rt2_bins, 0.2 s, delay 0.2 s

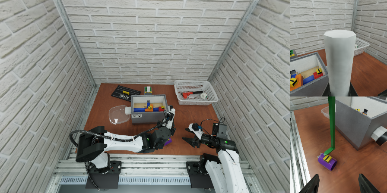R 157 -196 162, 45 77 -46, 86 -51 0, 64. L 214 -89 267, 87 -48 -9, -48 -88 0, 20. Camera -140 71 865, 65 -1 -76, 0 -100 2

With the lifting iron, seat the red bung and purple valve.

0 128 128 128 128 128 128 84 128 128 129 128 128 127 238
